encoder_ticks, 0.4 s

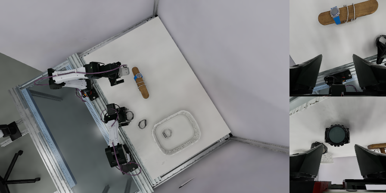R joints 75 102 63 -50 15 -86, 156 -35 48, 26 -6 -96, 33 94 3, 85. L joints -21 66 67 -58 -1 0, 243 217 214, 53 -19 -83, -34 -94 0, 84. Camera 246 -106 1397, 7 10 -99, 86 -51 1
2897,3211,2759,1481,2218,1072,85,1813,2796,2809,1388,2040,2043,84

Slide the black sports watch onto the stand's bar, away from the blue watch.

2892,3233,2720,1547,2220,1086,85,1813,2796,2809,1388,2040,2043,85
